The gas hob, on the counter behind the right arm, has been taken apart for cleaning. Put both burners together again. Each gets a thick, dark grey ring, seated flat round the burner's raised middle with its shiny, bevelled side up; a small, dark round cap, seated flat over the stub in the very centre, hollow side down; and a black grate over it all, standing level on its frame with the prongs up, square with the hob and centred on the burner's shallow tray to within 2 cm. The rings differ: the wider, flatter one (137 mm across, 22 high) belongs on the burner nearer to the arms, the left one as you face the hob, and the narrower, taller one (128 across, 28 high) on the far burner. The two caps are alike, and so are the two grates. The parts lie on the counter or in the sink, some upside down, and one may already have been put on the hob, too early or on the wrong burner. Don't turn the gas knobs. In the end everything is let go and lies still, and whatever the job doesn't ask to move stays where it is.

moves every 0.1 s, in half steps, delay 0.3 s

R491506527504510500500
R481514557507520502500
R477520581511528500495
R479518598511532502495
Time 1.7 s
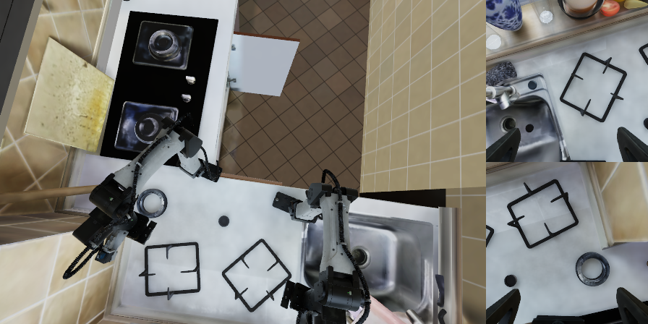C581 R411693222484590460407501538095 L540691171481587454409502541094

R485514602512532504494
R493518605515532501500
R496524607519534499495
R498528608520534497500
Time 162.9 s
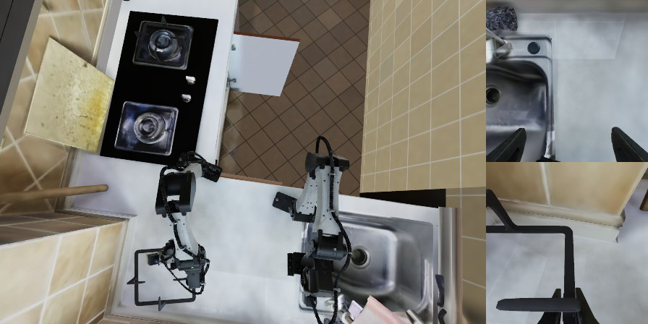C581 R417736200414551496493497600014 L550720187492587451401499513083

R496472546504498499490
R495458570
R492450591507498497490
R492454602512498498490
R492468604516496498490
R490478604520496497490
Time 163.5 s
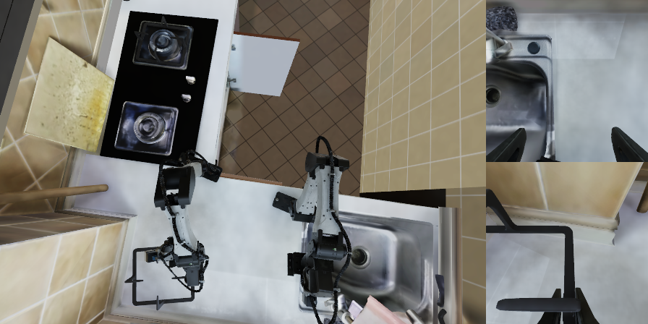C581 R416731204414551494493500600014 L550720187492587451401499513083

R489484607522496496490
R490484604521494494490
R490484602521494492490
R490486602522492490490
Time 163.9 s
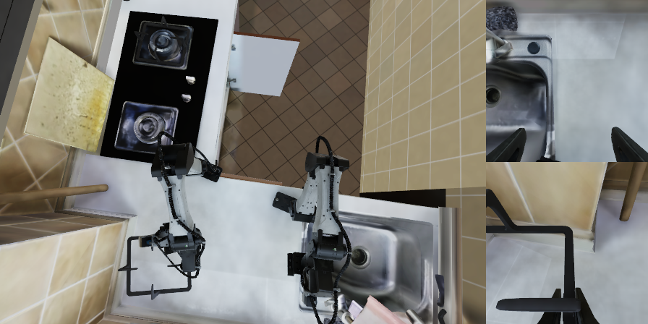C581 R415721217415551493493501600014 L550720187492587451401499513083

R493490599523492487490
R494494596522490485490
R499498592523486483490
R499502588524484480490
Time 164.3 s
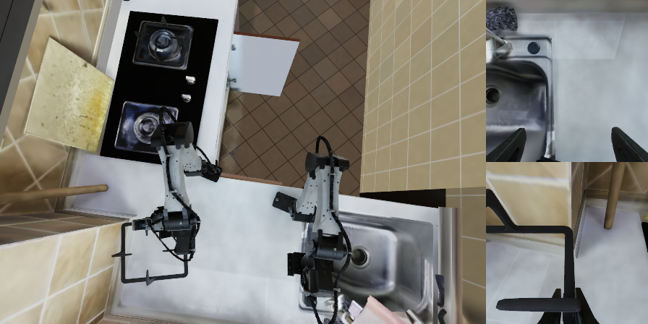C581 R413713231415551492491501600014 L550720187492587451401499513083

R502506585524484480490
R503510580524484480490
R507510574522484479490
R507510570517484478490
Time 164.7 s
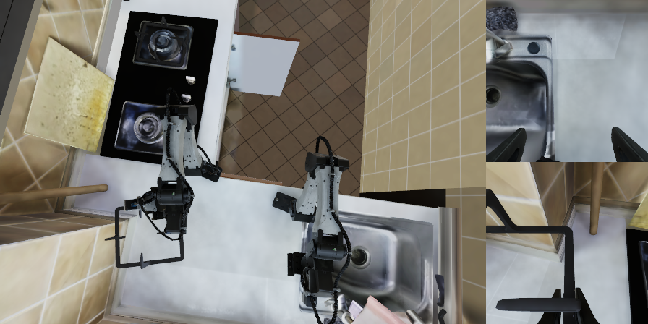C581 R410704246416553490489501599014 L550720187492587451401499513083

R510506565515486477490
R509502558510490477490
R511500551507492478490
R510500543503500480490
